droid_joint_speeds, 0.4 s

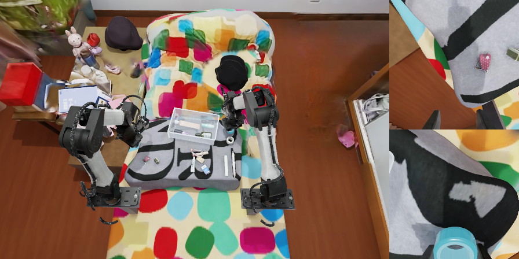R joints 15 145 87 -33 0 -8, 399 -207 26, -2 -1 -100, 38 -93 0, 38. L joints -8 104 46 -33 0 28, 259 277 134, -1 1 -100, -58 -82 0, 34. Camera -188 -24 1132, 47 1 -88, 1 -100 -1

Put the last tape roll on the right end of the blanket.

[-0.01, 0.01, 0.03, -0.03, 0.00, 0.00, 0.43, 0.00, 0.00, 0.00, 0.00, 0.00, 0.00, 0.66]
